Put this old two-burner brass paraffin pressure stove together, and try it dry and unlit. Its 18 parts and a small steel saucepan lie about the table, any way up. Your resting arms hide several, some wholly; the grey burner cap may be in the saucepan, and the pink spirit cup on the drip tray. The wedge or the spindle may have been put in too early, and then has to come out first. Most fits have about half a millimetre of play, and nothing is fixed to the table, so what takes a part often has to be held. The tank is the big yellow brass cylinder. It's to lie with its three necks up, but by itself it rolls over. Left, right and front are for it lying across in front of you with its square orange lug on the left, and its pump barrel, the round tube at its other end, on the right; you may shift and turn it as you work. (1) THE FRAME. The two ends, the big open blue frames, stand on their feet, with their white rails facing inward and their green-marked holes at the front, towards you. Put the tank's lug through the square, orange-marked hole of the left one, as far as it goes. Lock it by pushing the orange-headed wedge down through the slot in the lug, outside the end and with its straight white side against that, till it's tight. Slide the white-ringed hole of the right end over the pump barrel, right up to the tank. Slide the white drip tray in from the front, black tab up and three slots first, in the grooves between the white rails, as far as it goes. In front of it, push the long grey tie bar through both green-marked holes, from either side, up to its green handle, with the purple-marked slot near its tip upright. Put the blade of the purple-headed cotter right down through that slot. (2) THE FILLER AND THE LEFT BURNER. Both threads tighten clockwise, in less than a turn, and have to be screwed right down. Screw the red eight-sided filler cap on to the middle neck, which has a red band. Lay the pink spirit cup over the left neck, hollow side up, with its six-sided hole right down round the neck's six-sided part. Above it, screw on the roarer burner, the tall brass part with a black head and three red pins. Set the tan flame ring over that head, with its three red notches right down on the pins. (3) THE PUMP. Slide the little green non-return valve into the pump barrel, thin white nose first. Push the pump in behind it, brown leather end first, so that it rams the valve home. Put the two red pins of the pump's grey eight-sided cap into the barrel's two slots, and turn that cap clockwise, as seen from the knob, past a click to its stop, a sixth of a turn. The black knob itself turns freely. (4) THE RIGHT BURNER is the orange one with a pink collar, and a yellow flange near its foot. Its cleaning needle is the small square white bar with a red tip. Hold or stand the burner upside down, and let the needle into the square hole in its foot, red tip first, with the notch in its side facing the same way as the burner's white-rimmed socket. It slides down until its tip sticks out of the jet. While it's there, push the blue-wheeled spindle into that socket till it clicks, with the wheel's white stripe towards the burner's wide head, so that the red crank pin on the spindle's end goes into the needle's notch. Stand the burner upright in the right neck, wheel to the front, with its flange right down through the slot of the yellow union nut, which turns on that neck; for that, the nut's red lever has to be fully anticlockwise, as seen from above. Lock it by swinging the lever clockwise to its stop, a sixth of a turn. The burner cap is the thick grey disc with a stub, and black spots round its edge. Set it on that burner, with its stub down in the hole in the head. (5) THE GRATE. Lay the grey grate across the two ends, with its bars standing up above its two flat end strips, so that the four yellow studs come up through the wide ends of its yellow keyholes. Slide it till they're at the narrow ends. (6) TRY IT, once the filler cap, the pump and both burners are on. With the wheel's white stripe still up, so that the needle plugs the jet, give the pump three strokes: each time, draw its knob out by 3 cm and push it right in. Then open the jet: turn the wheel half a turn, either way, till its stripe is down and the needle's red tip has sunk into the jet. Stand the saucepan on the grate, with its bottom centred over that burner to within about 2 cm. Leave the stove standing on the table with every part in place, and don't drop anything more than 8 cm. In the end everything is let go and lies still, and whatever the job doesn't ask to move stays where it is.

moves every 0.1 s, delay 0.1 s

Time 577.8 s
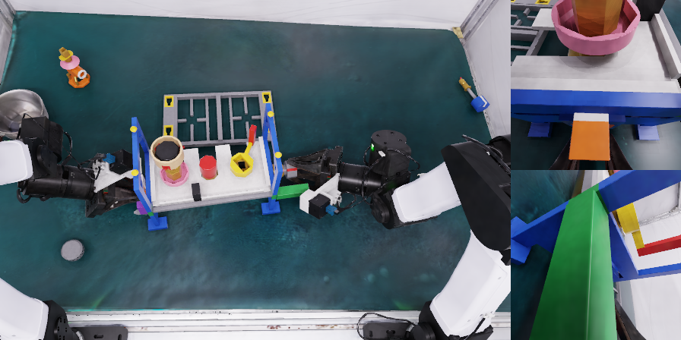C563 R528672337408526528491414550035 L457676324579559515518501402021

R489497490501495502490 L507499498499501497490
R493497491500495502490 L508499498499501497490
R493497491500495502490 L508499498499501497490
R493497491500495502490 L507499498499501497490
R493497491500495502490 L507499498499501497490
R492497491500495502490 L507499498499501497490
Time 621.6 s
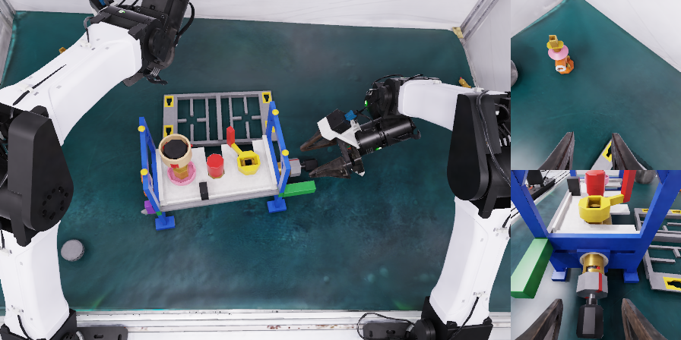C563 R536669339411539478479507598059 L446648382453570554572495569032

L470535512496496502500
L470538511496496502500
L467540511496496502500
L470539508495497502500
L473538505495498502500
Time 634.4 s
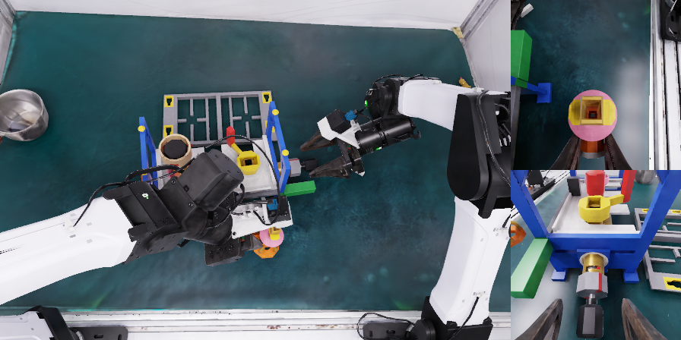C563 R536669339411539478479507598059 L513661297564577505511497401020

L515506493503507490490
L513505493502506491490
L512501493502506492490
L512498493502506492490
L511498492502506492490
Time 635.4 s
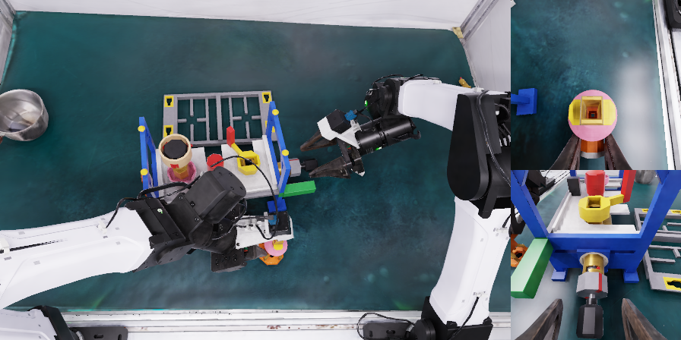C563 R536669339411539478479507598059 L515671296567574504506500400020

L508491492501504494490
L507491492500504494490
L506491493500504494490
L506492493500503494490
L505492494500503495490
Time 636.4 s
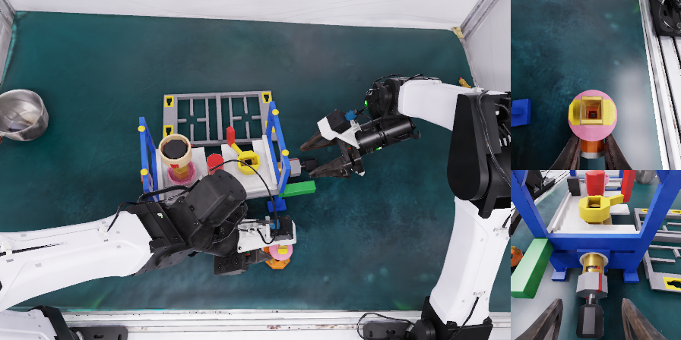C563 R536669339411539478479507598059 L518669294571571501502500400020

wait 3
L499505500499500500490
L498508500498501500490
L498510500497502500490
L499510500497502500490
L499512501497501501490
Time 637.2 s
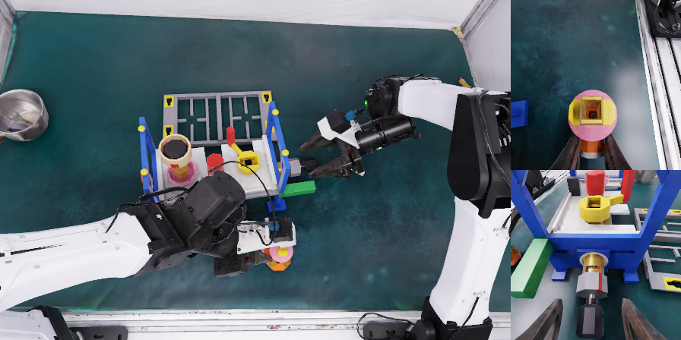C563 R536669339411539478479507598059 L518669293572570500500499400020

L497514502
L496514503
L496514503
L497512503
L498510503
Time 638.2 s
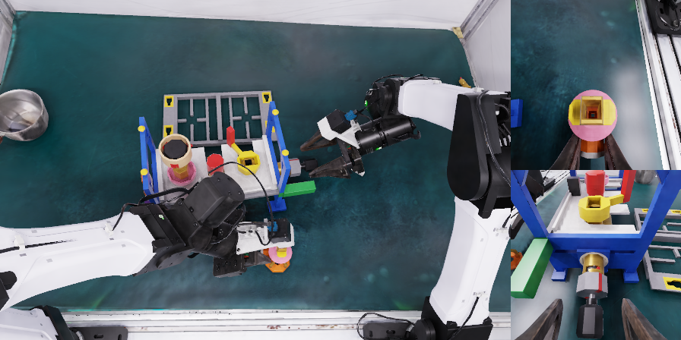C563 R536669339411539478479507598059 L517672294572570498500497400020

L498506501
L497506500499500503490
L496506499499499503490
L496506499499499504490
L496506499499499504490
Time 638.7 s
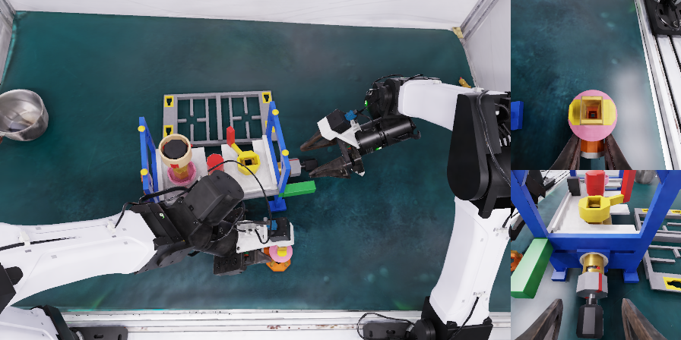C563 R536669339411539478479507598059 L518672294573569498499498400020

L496506499499499503490
L496506499499499503490
L497505499499499503490
L497505499499499503490
L497505499499499503490
L497505499499499503490
L500502499499500501490
L503499499500500499490
L502500499500500499525
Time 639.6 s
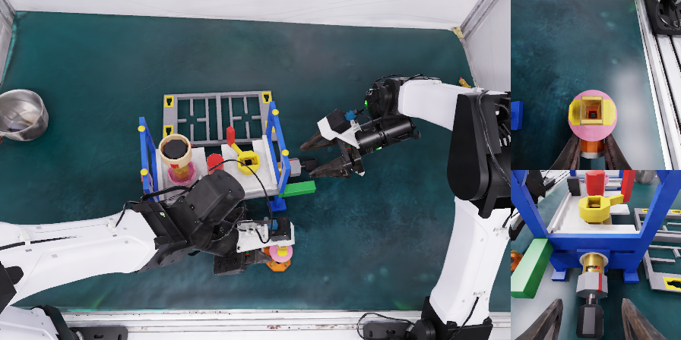C563 R536669339411539478479507598059 L518672294572569497499497400020

L502500499500500499525
L502499500500500498521
L505491501501501495500
L507487502502501494500
L508486501502501494500
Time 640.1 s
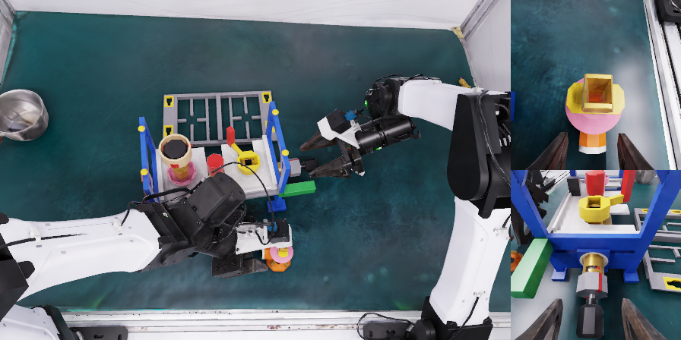C563 R536669339411539478479507598059 L516675294569572497500495400044

L505482501502501494500
L500479501502501494500
L492471501501501496500
L483467499
L484476499
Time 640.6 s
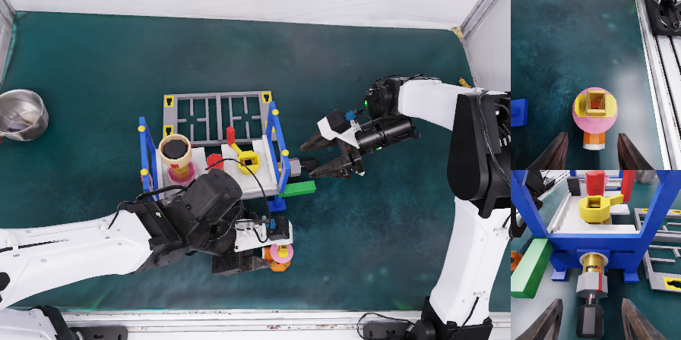C563 R536669339411539478479507598059 L516669295572569499500498400044

L491485498
L497495497
L499497498
L501495500
L502494501
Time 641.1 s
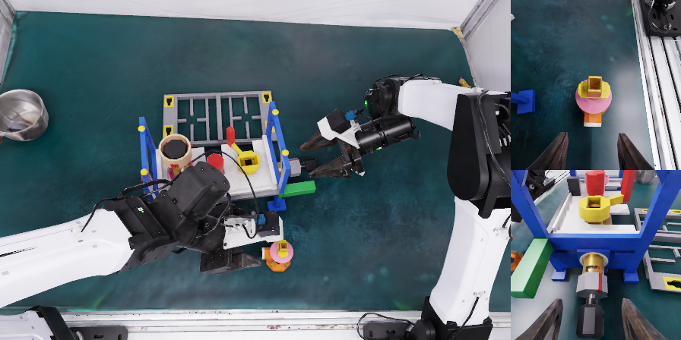C563 R536669339411539478479507598059 L513666294572570498501497400044

L502494502
L502496501
L500498500
L500500500
hold
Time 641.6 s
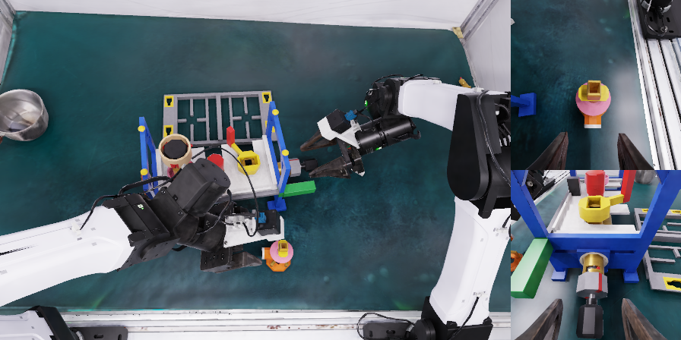C563 R536669339411539478479507598059 L513665294572569497499497400044

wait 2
R515504502500506498500
R529509505501513496500
R528508505501513496500
R532505509505516495500
R534505511507517494500
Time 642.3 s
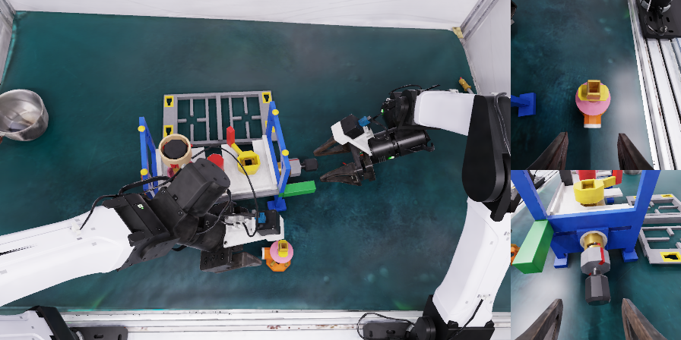C563 R544672339409540487491511599059 L513665294572569497499497400044

R538508506506520493483
R543509509506523493483
R543509509506524493473
R540507508506523493483
R527504509506516494491
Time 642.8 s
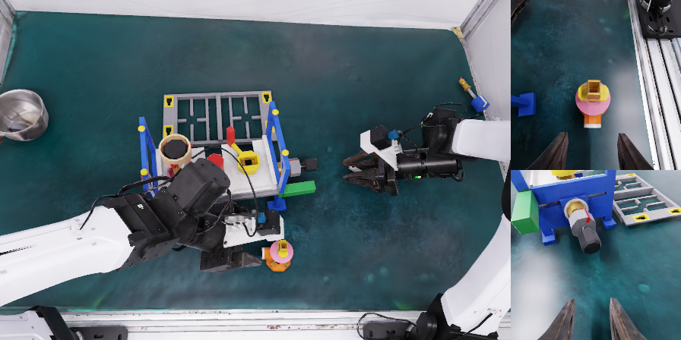C563 R559675338412545513519509598031 L513665294572569497499497400044

R525503509506515495500
R523502508506514495500
R523503503505514496500
R520500506505511496500
R517499507505509496500
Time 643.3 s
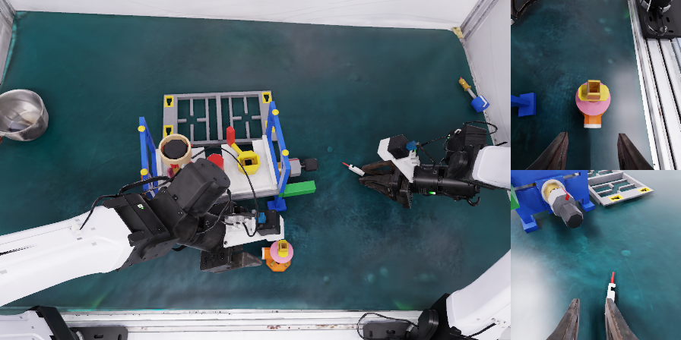C563 R568677337418548530538506593026 L513664294572569497499497400044

R514499505505508496500
R513499502504508496500
R514499502504508496500
R513499504504508496500
R513499503504508497500
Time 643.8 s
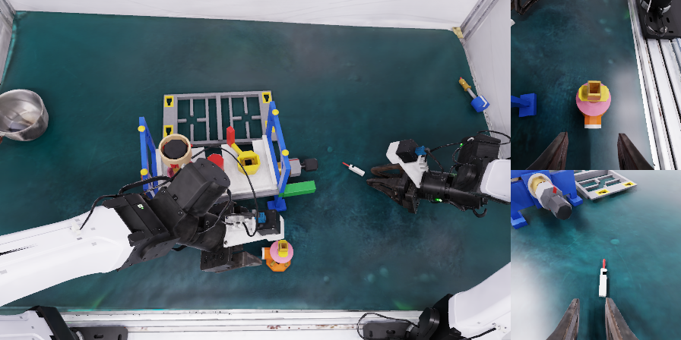C563 R572677337422548539546504589026 L513664294572569497499497400044

R513499503504507497500
R510498504504505497500
R507498506504503497500
R504498505504502497500
R504498504503502497500
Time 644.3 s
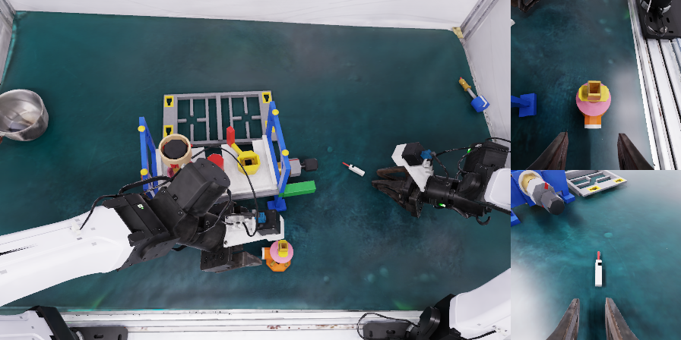C563 R575678336424548544552503586026 L513664294572569497499497400044

R504498504503501497500
R504498504503501497500
R503498504503501497500
R502499503
hold
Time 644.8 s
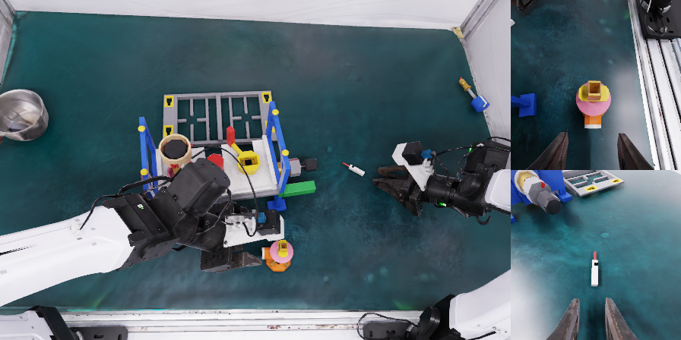C563 R575677337426549546552500585026 L513664294572569497499497400044

hold
hold
hold
hold
R496501502499500500500
R493502504
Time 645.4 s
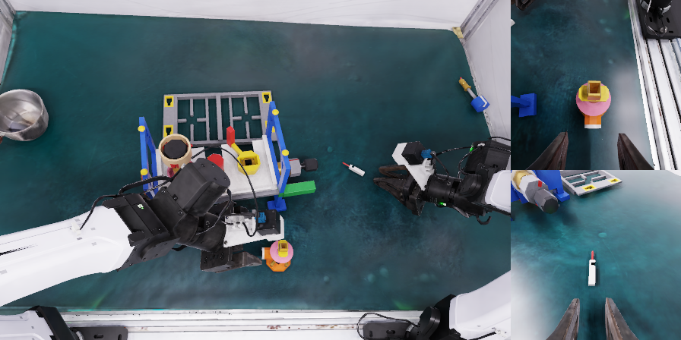C563 R576677337427549547553499585026 L513664294572569497499497400044

R492503505498500500500
R490504505
R491505505
R492506505
R492508505
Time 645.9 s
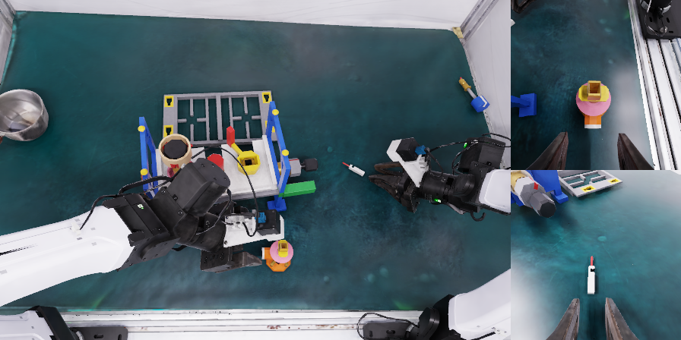C563 R573678339427550546553499585026 L513664294572569497499497400044

R493508504
R495508502
R496507500
R497506500
R497506499
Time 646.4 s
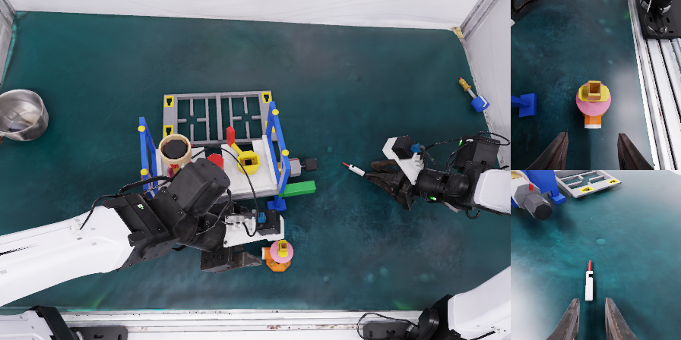C563 R572678340427550547554499584026 L513664294572569497499497400044

R497506499
R498505499
R498503500
hold
hold
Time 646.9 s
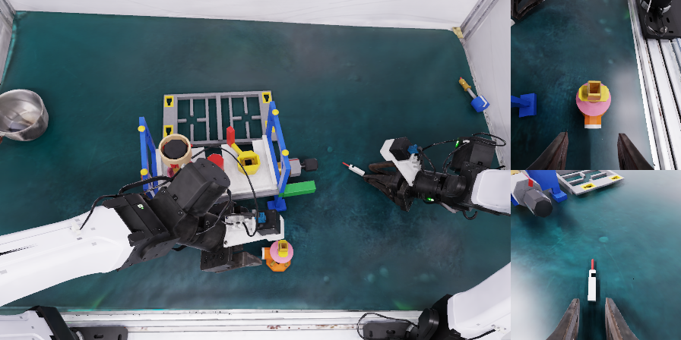C563 R571680340427550546553501585026 L513664294572569497499497400044

hold
hold
R498501502
R495503503
R495503504
R494503504
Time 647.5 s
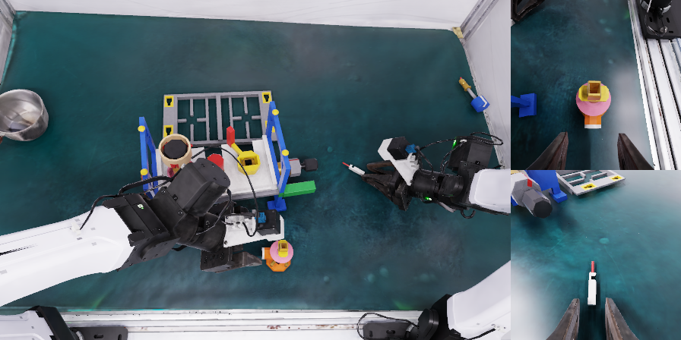C563 R570680341426550545553501585026 L513664294572569497499497400044

R495503504501501499500
R495503503
R497503503
R498502503
R499502503501500500494
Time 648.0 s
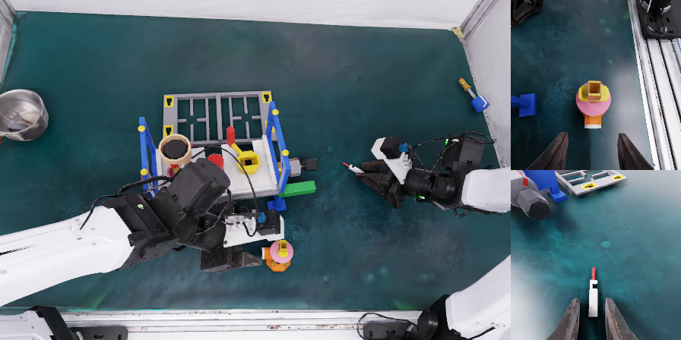C563 R568681342427551546553500585026 L513664294572569497499497400044

R499501501501500500494
hold
hold
hold
hold
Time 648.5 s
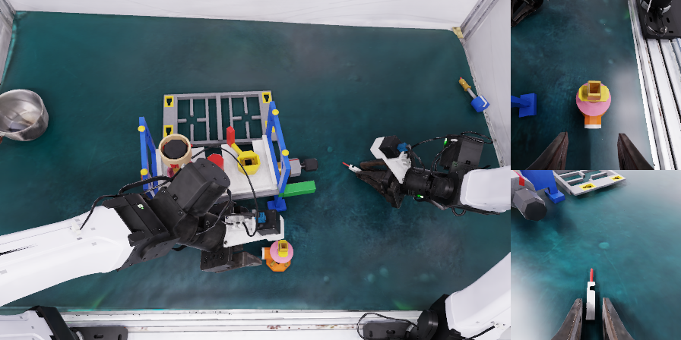C563 R568682342427550546553499585021 L513664294572569497499497400044

R500500499500500500494
R500500500500500500494
hold
hold
hold
